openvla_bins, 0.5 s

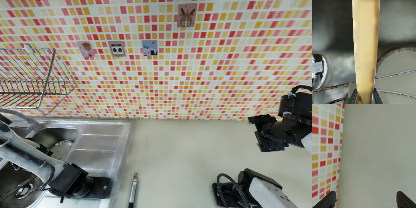R 418 123 452, 27 30 91, 10 93 -34, 80. L -657 334 607, -61 53 58, 14 -66 74, 17. Camera 565, -3 -73 -68

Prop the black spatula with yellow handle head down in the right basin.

128 128 128 128 128 128 217 129 126 127 126 128 128 97
